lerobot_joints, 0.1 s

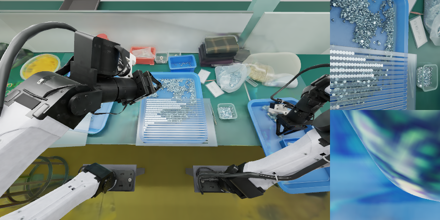R joints -47 123 89 -71 19 -50, 191 -515 21, -41 -4 -91, 10 -100 0, 27. L joints -24 66 61 -41 18 -43, 278 52 225, 48 -55 -68, 3 -77 64, 62. Camera 52 2 559, 41 1 -91, 1 -100 0
{"right_j1.pos": -47.0, "right_j2.pos": 123.4, "right_j3.pos": 88.9, "right_j4.pos": -71.2, "right_j5.pos": 19.4, "right_j6.pos": -49.7, "right_grip.pos": 30, "left_j1.pos": -23.9, "left_j2.pos": 66.5, "left_j3.pos": 61.2, "left_j4.pos": -41.1, "left_j5.pos": 18.1, "left_j6.pos": -43.3, "left_grip.pos": 67}

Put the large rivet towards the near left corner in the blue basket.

{"right_j1.pos": -47.8, "right_j2.pos": 123.3, "right_j3.pos": 87.6, "right_j4.pos": -70.6, "right_j5.pos": 19.4, "right_j6.pos": -50.2, "right_grip.pos": 31, "left_j1.pos": -23.9, "left_j2.pos": 66.5, "left_j3.pos": 61.2, "left_j4.pos": -41.1, "left_j5.pos": 18.1, "left_j6.pos": -43.3, "left_grip.pos": 67}
